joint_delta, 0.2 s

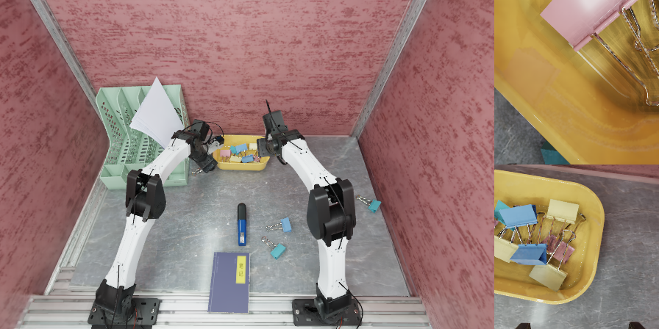R joints 18 118 107 -42 5 8, 519 -146 170, 60 10 -79, 16 -99 0, 60. L joints -19 150 139 -58 1 30, 556 111 35, 34 -13 -93, -72 -67 -17, 77. Camera -117 -64 886, 61 0 -79, 0 -100 0

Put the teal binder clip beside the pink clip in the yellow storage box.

R500500500500500500501 L500514503512503499501
